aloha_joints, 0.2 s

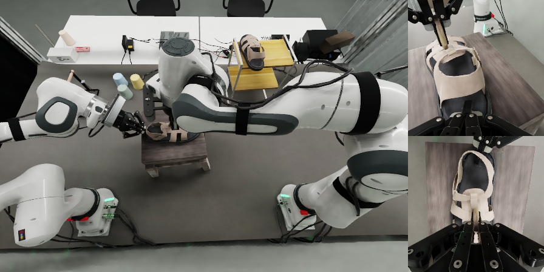R joints 39 17 28 -89 -3 113 -32, 283 100 354, -2 18 -98, 99 16 1, 5. L joints -76 -52 51 -162 -18 141 87, 270 215 304, -20 -76 -62, -96 27 -2, 1. Camera -22 -8 932, 40 -3 -92, -2 -100 2
[-1.323, -0.901, 0.888, -2.826, -0.318, 2.457, 1.520, 0.01, 0.684, 0.298, 0.481, -1.550, -0.049, 1.979, -0.561, 0.05]

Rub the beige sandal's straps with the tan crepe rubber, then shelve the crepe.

[-1.347, -0.840, 0.923, -2.836, -0.311, 2.488, 1.541, 0.00, 0.639, 0.226, 0.481, -1.673, -0.015, 1.997, -0.603, 0.00]
